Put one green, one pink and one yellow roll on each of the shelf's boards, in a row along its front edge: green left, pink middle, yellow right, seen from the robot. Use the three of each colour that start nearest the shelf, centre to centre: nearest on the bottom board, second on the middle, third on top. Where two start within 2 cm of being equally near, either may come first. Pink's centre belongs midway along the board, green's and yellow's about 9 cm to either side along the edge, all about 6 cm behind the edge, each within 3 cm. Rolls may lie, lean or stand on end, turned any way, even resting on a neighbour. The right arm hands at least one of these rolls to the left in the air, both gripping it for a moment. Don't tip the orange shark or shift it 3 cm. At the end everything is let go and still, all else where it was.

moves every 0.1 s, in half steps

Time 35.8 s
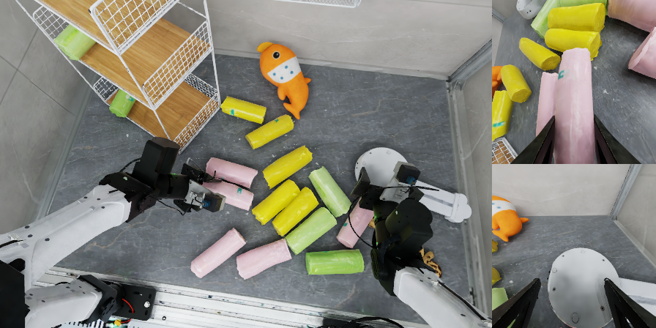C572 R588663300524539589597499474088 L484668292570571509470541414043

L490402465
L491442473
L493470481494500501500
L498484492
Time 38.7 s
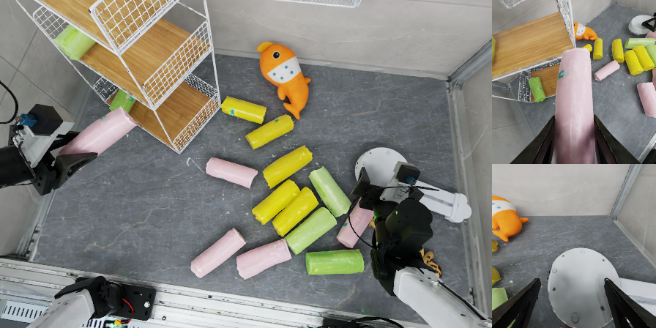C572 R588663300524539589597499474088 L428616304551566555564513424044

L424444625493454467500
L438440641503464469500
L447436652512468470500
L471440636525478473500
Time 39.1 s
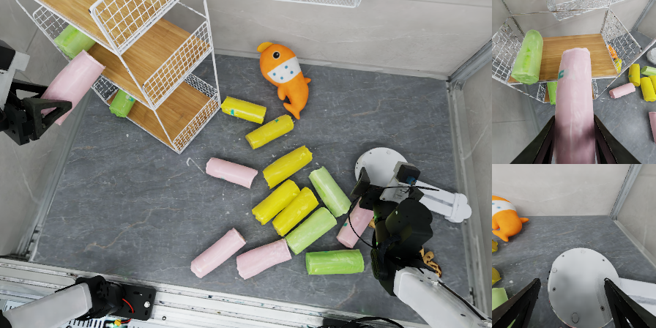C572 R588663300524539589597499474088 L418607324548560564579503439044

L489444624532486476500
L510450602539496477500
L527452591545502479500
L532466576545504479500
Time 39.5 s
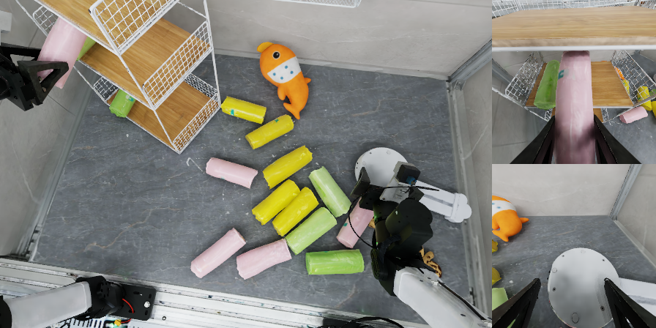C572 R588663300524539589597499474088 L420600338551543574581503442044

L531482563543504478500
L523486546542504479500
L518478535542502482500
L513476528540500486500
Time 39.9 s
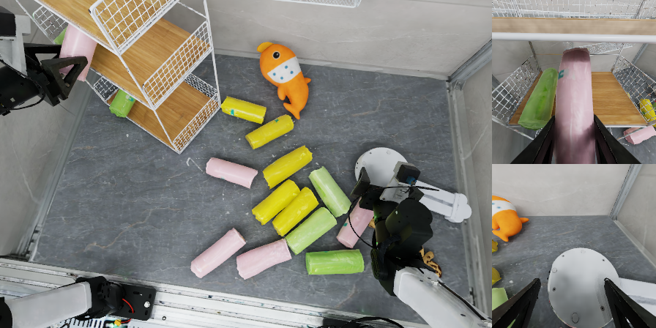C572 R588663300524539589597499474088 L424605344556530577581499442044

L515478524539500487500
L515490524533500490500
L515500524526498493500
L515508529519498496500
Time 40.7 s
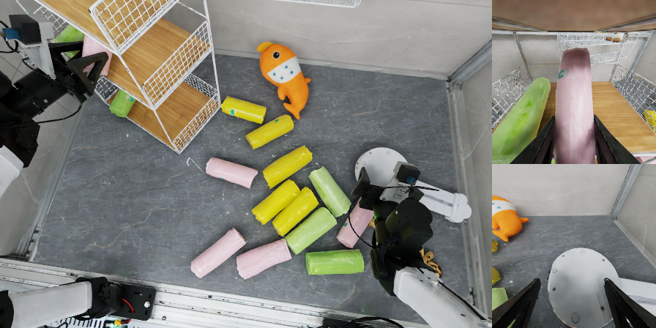C572 R588663300524539589597499474088 L431608349560514579579500439044

L504540531502494501500
L499530523502494501496
L494530517499494502494
L490530515499494502494
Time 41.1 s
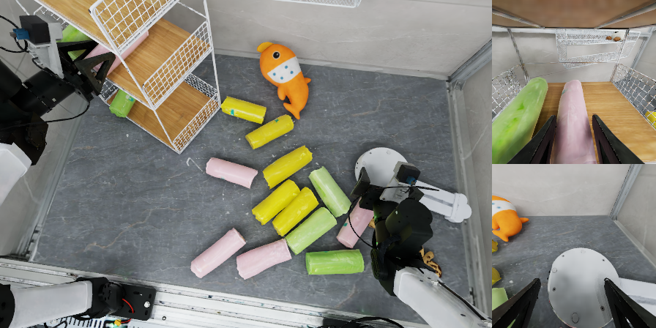C572 R588663300524539589597499474088 L433610351561513578579500439048

L490530515499494502500
L490530515499494502512
L490530515499494502514
L490530515499494502508
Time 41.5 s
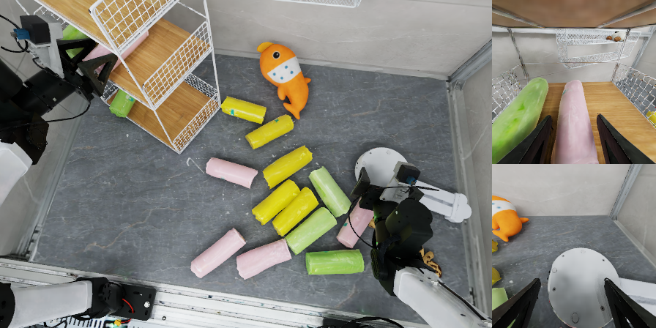C572 R588663300524539589597499474088 L433610351561513578579500439060

L491528511496494502500
L493520507
L495508504
hold
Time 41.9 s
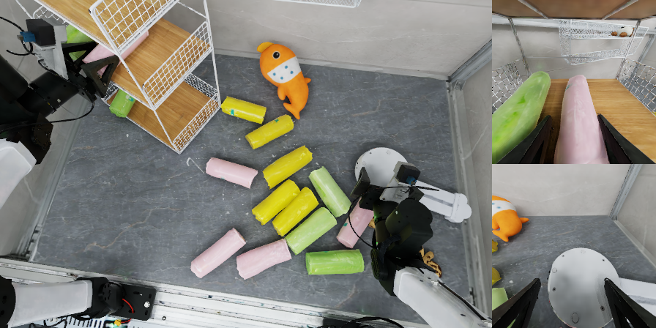C572 R588663300524539589597499474088 L432613353559515580581499441060

hold
hold
hold
L494502480497504501500
L489502457496508500500
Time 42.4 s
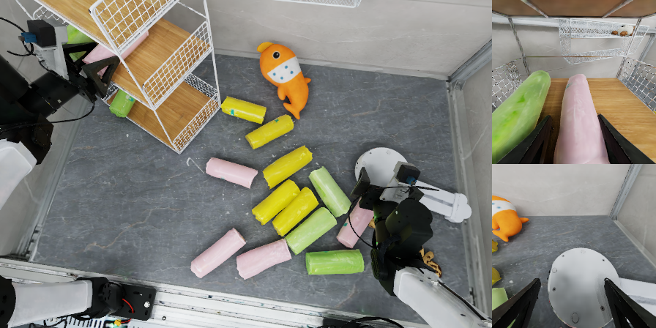C572 R588663300524539589597499474088 L432614352559515579580499441060

L475494429494510498500
L457474408497510498500
L458468404497508501500
L472480408494508501500
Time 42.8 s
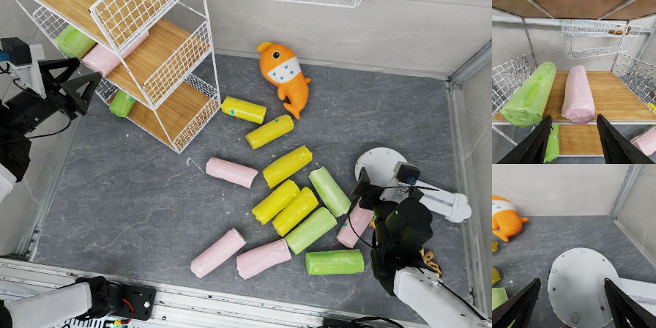C572 R588663300524539589597499474088 L424613342559517579581499441060

L508510410482514505500
L534532407471516508500
L564542394465522513513
L584546381462526518512
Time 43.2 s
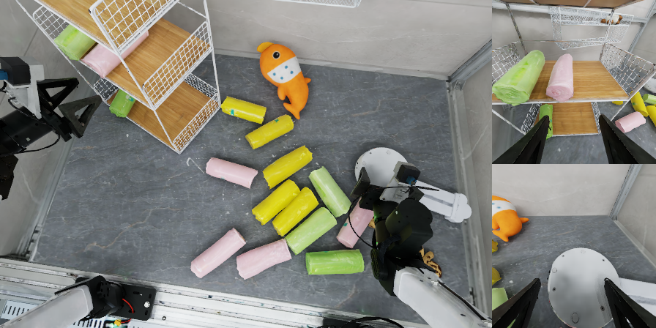C572 R588663300524539589597499474088 L427616329562528574577497436069

L607546371459532526506
L614548371459532533500
L614546376462534537500
L609536383467534543500
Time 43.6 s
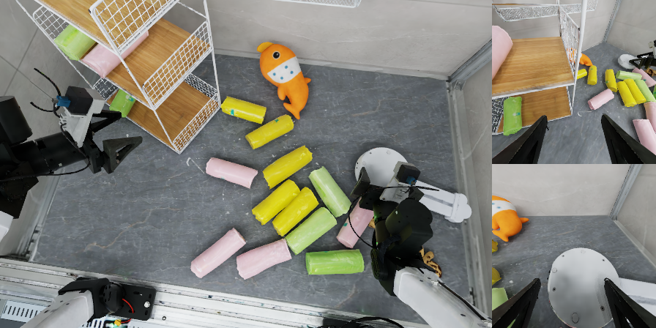C572 R588663300524539589597499474088 L445622314568547556565496424072

L604532391472538546500
L598532397475540550500
L592538409480546554500
L589546422480552556500
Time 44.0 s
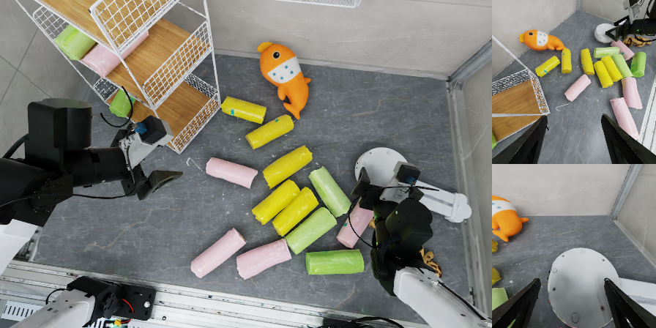C572 R588663300524539589597499474088 L469628297565570528539501408072

L575556446485558557500
L563560465490560556500
L542568494497562553500
L528576516501566550500
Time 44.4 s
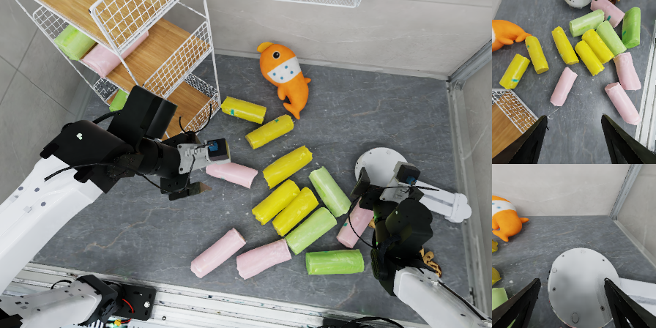C572 R588663300524539589597499474088 L481638294552585508511502401072

L515588543504564545500
L507598559506562542500
L502592556504550534500
L503580550504538527500
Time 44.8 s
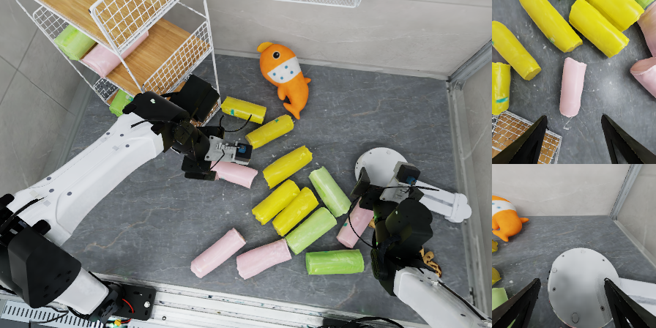C572 R588663300524539589597499474088 L486656305532595497481503402072

L500556526499524516500
L501538510496512509500
L499514497495506504500
L500498493
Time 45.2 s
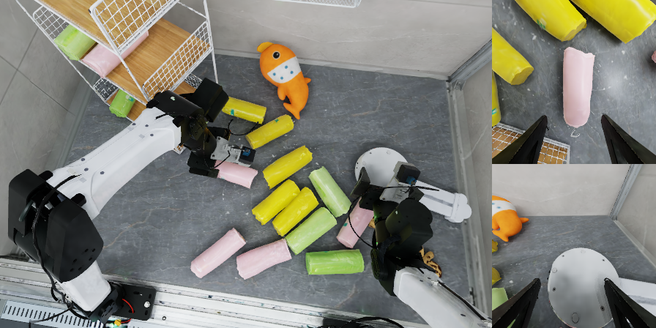C572 R588663300524539589597499474088 L486666309525597494471502404072

L498492492
L499492490
L498492489
L498492489494500501500
L498490492
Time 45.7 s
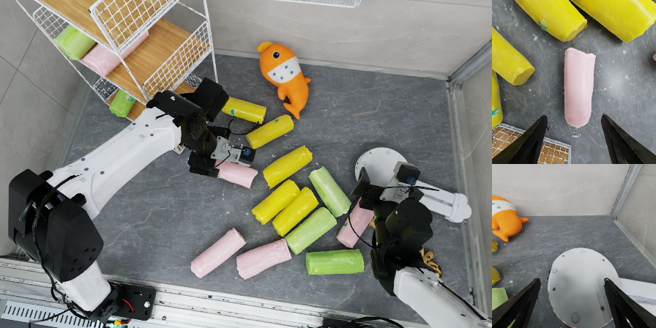C572 R588663300524539589597499474088 L486666310525597495471503404072

L498492492
L499496490
L499500490
L500500493
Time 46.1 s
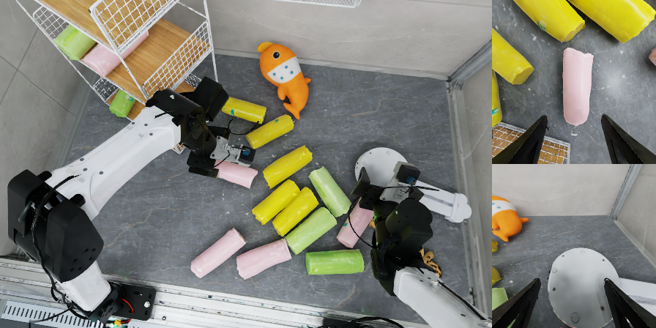C572 R588663300524539589597499474088 L486665309524597494471501404072

L502498497
hold
hold
hold
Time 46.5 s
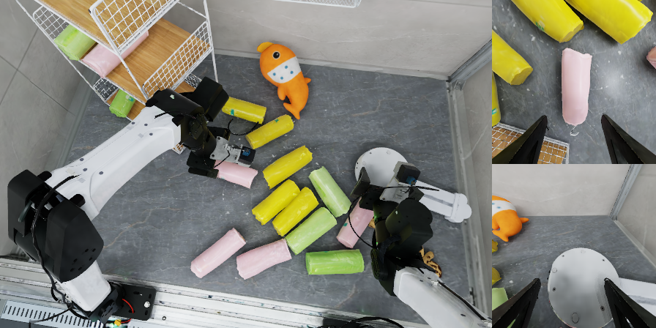C572 R588663300524539589597499474088 L486665309524597493471500404072

hold
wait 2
L500520500500502500500
L499542502500508500500
L499558502500508500500
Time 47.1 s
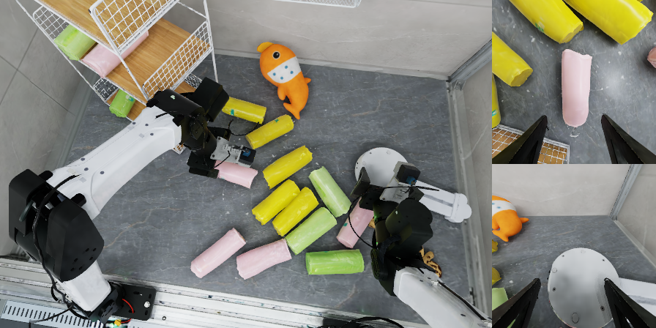C572 R588663300524539589597499474088 L486665309525597493470501405072

L497572498
L496566500
L498554503
L501544506
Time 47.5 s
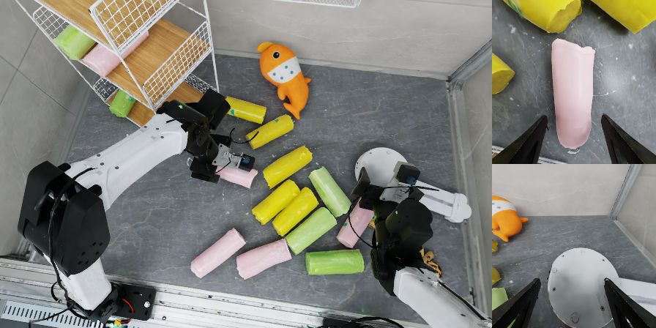C572 R588663300524539589597499474088 L486674308524597491468499405072

L501538506
L498532503501500498495
L497526501500500500495
L496520500500500500490
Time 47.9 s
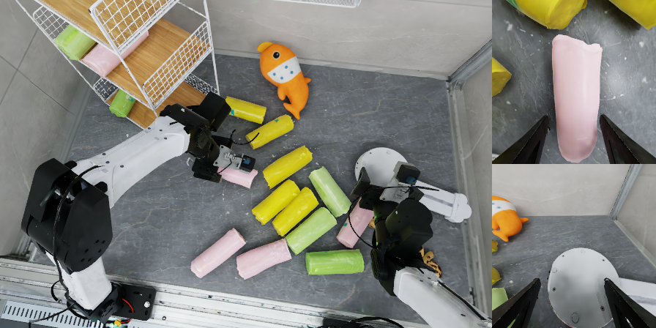C572 R588663300524539589597499474088 L486678309525597492468501405066

L496516500500500500490
L494516498499500502490
L493516496499500502490
L493514496499500502490
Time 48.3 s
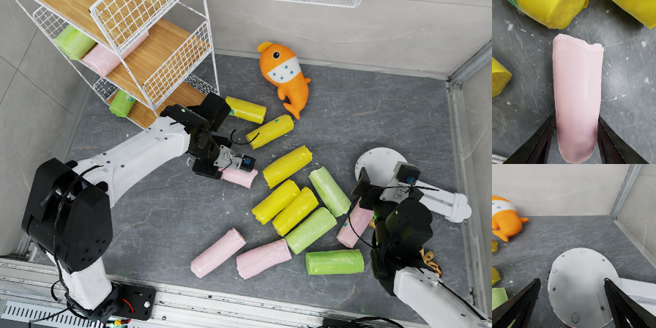C572 R588663300524539589597499474088 L486678309525597492468501405052

L493512496499500502490
L495486497500500500490
L494464491500500500490
L491430477499500502490
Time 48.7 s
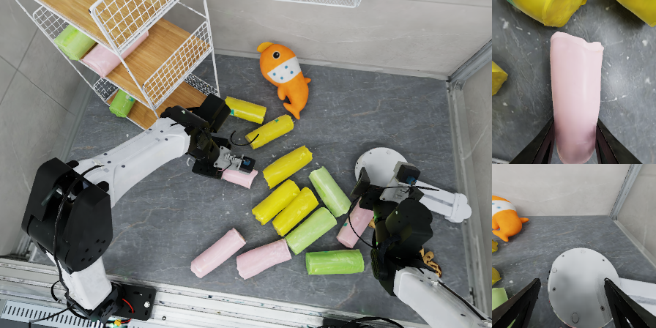C572 R588663300524539589597499474088 L486679309525597492468501405045

L486396467500500500495
L484380461503500499495
L488376464507500497495
L495406475507500497505
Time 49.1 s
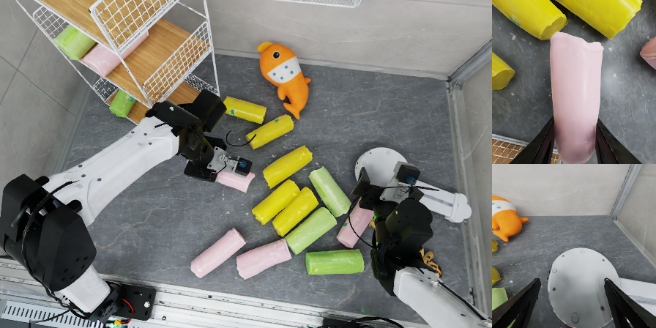C572 R588663300524539589597499474088 L484667303524597491467499406045

L495440485
L497462493
L499468497
L500468500
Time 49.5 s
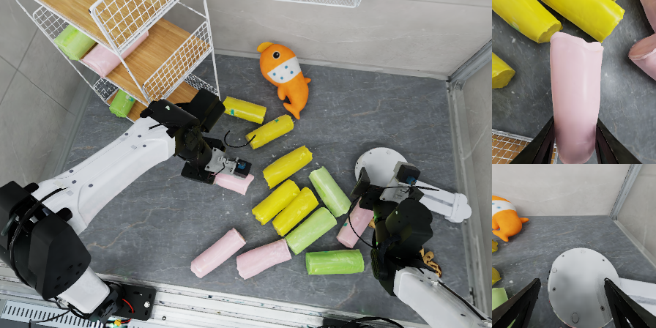C572 R588663300524539589597499474088 L483665301523597489467498406045

L501468503505498496500
L502472504505498496500
L502482504
L501496503
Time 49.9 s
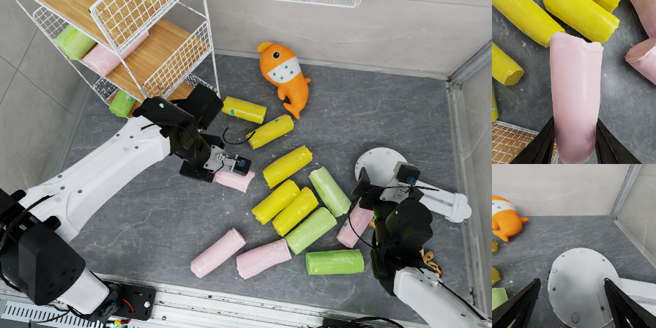C572 R588663300524539589597499474088 L483660302525596492468501405045

hold
L498504499
L498504499
L498504499
L498504499
L498504499
L500504500
L500504500
L500504500
L494504498501488498507
L489504498503474495500
L472502484504458493500
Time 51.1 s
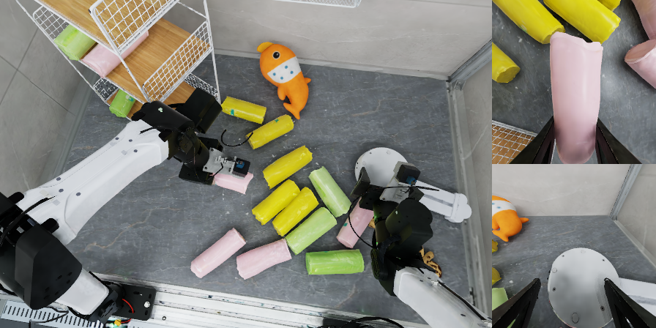C572 R588663300524539589597499474088 L482662299525596492473499404045

L460492477507448490500
L437488471506436487500
L421490471506428487500
L406496475505424484500
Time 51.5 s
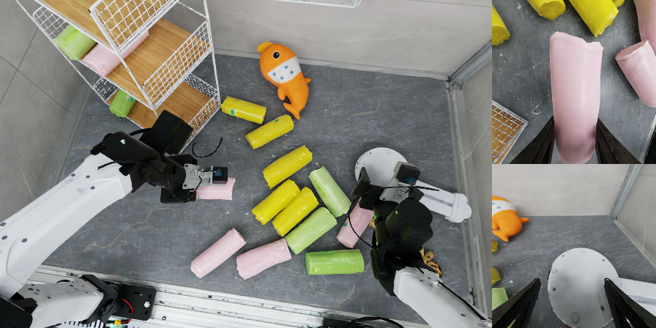C572 R588663300524539589597499474088 L470661290529596500503499400045

L399500483505424482500
L392502509511426476500
L391502529515430474500
L394498565524436470500
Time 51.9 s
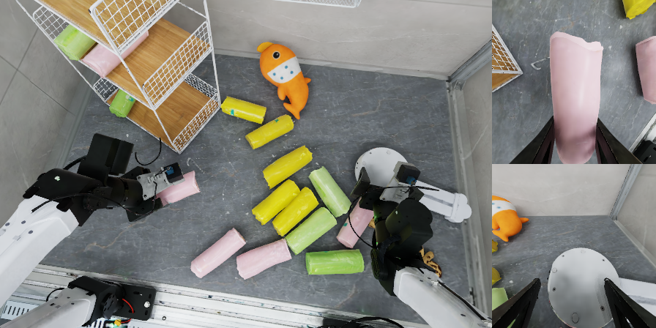C572 R588663300524539589597499474088 L449663288534593516543500410045

L399494590530440469500
L397490622538438467500
L395484644545436467500
L409480663547440468500
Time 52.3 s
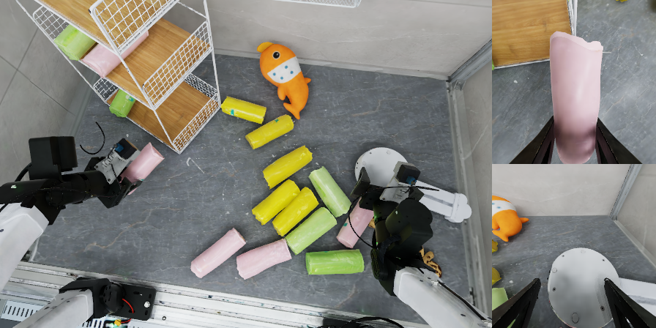C572 R588663300524539589597499474088 L430663303535584541574502433045

L421480673546444470500
L451484668540454476500
L465482665536460481500
L495476659531474489500
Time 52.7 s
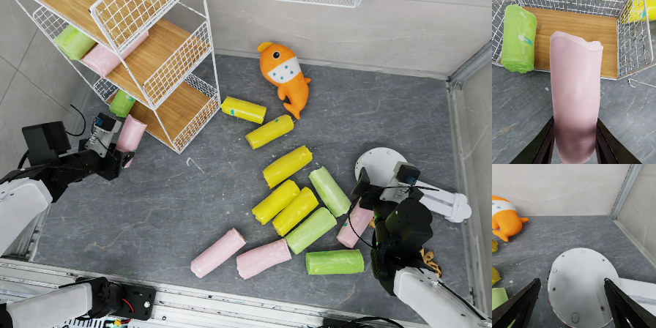C572 R588663300524539589597499474088 L422667319532577555587498451045

L516478648525484495500
L533486633522494500500
L536498618519498500500
L526512596516498501500
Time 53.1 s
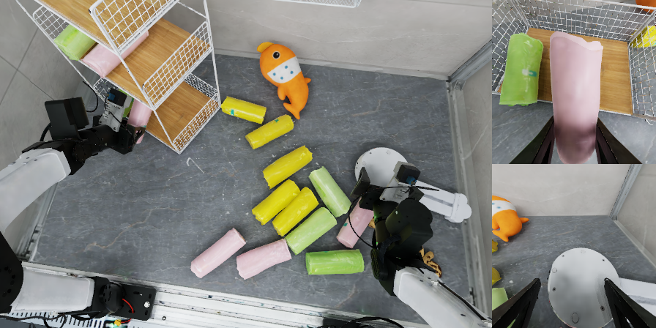C572 R588663300524539589597499474088 L428669338533573559589497454045

L520520580515498503500
L514518566513498501500
L511516560513498501500
L509506556515498503500
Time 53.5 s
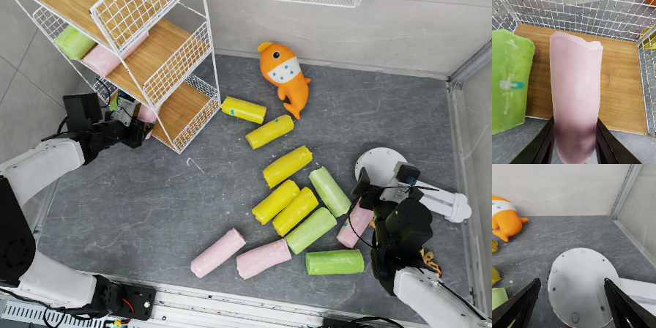C572 R588663300524539589597499474088 L431674344534574558589496454045

L510506551515498503500
L510508544512500503514
L509514534509500504500
L506510528508500503496
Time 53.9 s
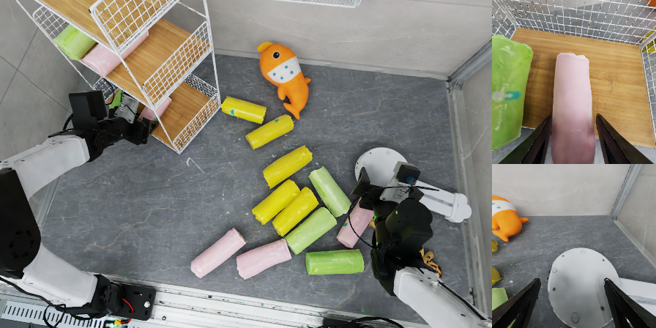C572 R588663300524539589597499474088 L432676346534573559589497454058

L498500525509498504494
L496498524509498504518
L496498524509498504522
L496500524508498503510
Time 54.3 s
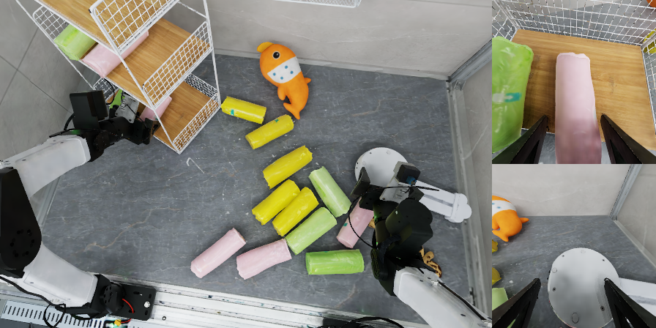C572 R588663300524539589597499474088 L432676347533572560589498454070

L499500521508498503500
L499500513
L500498507
hold
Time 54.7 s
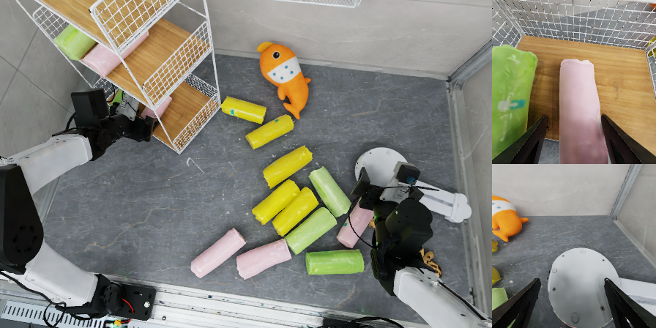C572 R588663300524539589597499474088 L432676350532571563589500454070

hold
hold
L499504497
L499504497
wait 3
L495496478496504500500
L490490456494506498500
L478476427494508498500
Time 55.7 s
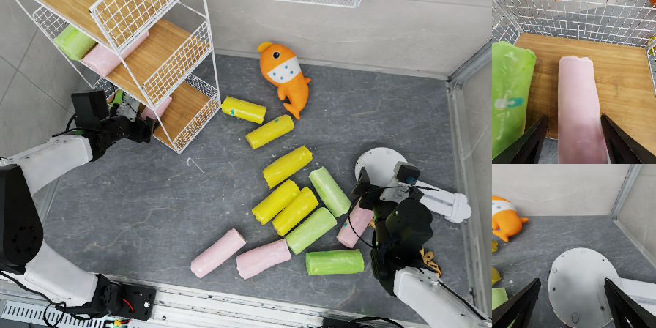C572 R588663300524539589597499474088 L432676347533572561589499454070

L468460403496508500500
L461444401500506500500
L465444406503506499500
L493458405502508497500
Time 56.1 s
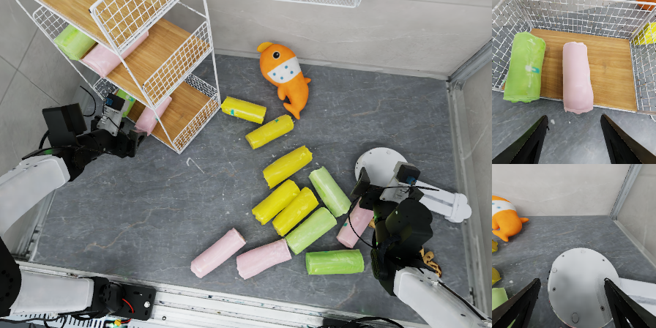C572 R588663300524539589597499474088 L425668334532571562589500454070

L517472399500512496500
L558474392500518493505
L583468390503522492505
L615460396507528490500
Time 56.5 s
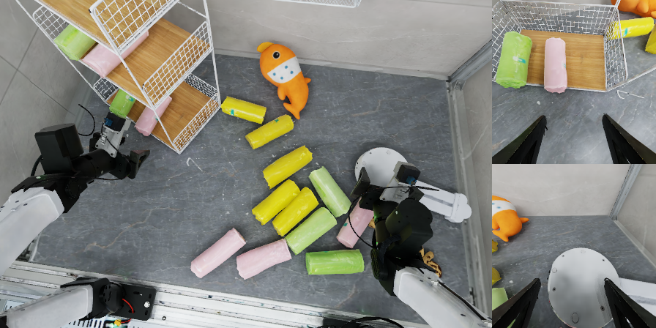C572 R588663300524539589597499474088 L433663319538569562585500447075

L631454404509532489500
L640452424513534487500
L639450440515534484500
L638452468519530481500
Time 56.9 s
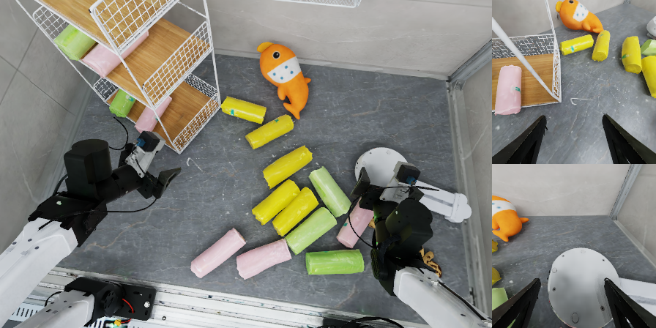C572 R588663300524539589597499474088 L458655307556562556571500429075

L635448494525528480500
L638458525526526479500
L641466551526524479500
L635472578524520477500
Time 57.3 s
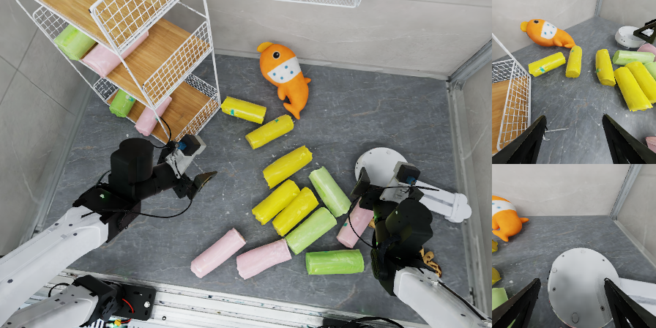C572 R588663300524539589597499474088 L481656308569555547557499418075

L628472592525518476500
L616482597521514478500
L609492592516516479500
L596498576514514483500
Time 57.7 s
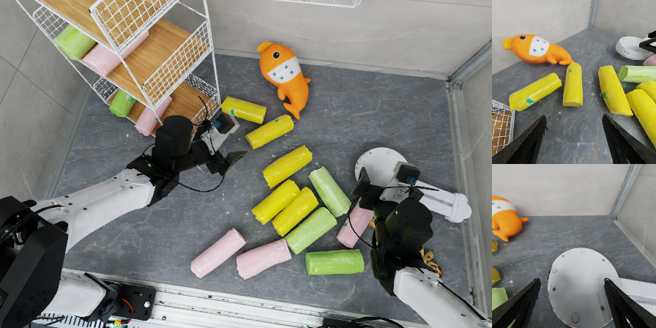C572 R588663300524539589597499474088 L499660324576548545551500414075

L585502564513512484500
L559510541508510488500
L543518525504508493500
L524506511503504495500
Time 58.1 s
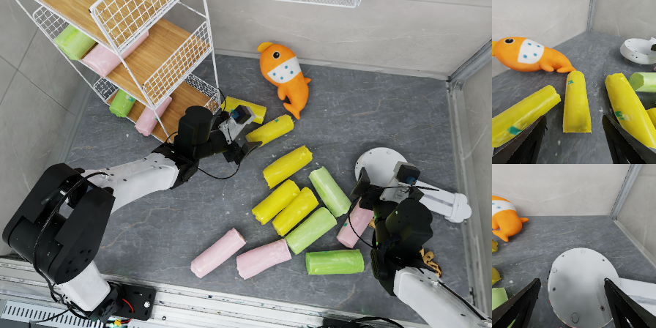C572 R588663300524539589597499474088 L508666331578545543548500412075

L516494505503504495500
L511482502503504495500
L509480504506502494500
L508484503505502496500
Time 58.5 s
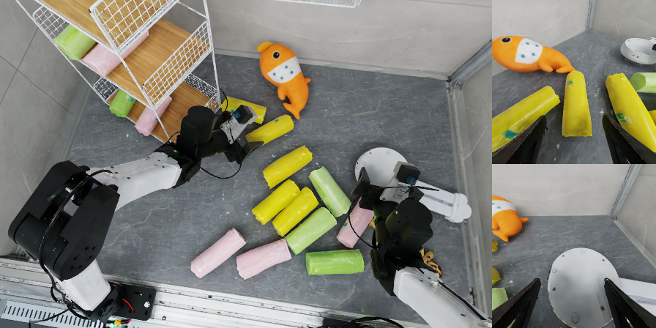C572 R588663300524539589597499474088 L509666331579545542548499412075

L506486502503502495500
L504488500
L504490500
L502492501
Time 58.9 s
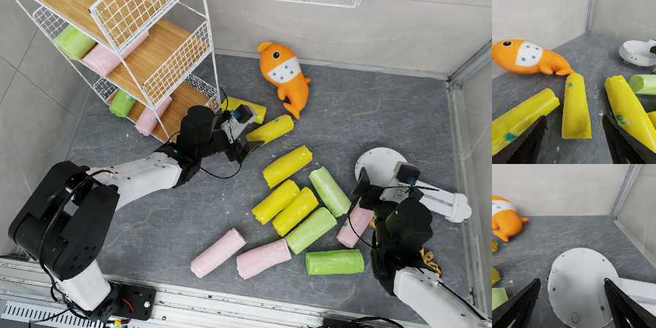C572 R588663300524539589597499474088 L509665331580543542547500412075

L502494501
hold
hold
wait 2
L504518500
